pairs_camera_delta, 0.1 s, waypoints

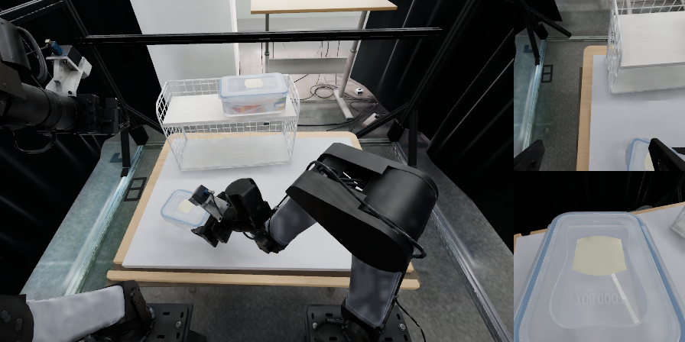R -145 126 596, -83 8 55, 34 -71 61, 82. L -323 -103 462, 2 -6 100, 100 -1 -2, 94. Camera 585, -2 -65 -76

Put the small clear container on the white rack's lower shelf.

R: position x=+1 y=+1 z=+1 rotation rx=-0.1 ry=+0.1 rz=+0.6 grip=-40 | L: position x=+0 y=+0 z=+0 rotation rx=-0.2 ry=+0.8 rz=+0.0 grip=+1
